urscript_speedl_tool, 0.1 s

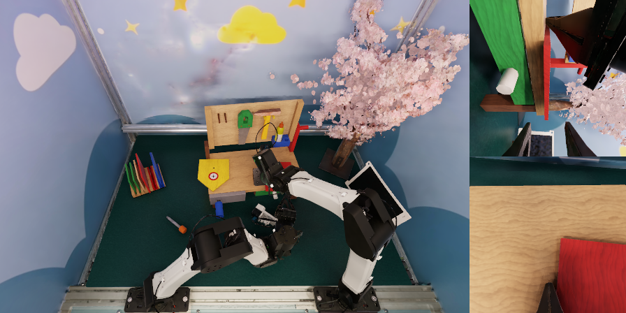R 118 758 537, -10 74 67, 99 3 13, 0. L 196 767 420, 20 0 98, -1 -100 0, 36. Camera 897, 1 77 63, 100 -1 0

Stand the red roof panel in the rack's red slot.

speedl(in_tool([0.013, -0.010, -0.011, 0.03, 0.02, 0.01]), a=5) # right
rq_move(255) # right
speedl(in_tool([0.000, 0.000, 0.000, 0.00, 0.00, 0.00]), a=5) # left
rq_move(159) # left
